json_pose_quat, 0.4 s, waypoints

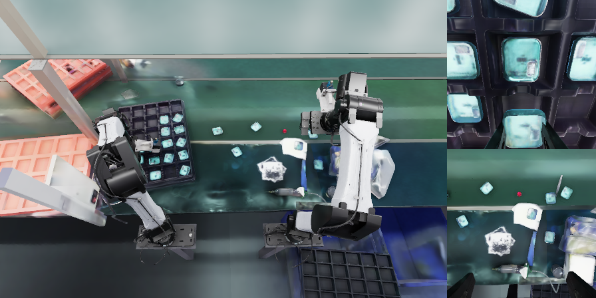R 277 -273 305, 44 1 -90, 0 -100 -1, 95. L 284 365 72, -1 -5 -100, -98 -20 2, 37. Camera -150 35 929, 49 -2 -87, -1 -100 1
{"right": {"position": [0.277, -0.273, 0.305], "rotation": [0.003, -0.974, 0.001, -0.226], "gripper": 0.095}, "left": {"position": [0.284, 0.365, 0.072], "rotation": [0.022, 0.774, -0.633, 0.010], "gripper": 0.037}}

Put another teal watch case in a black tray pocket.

{"left": {"position": [0.284, 0.367, 0.071], "rotation": [0.012, 0.769, -0.638, 0.010], "gripper": 0.000}}
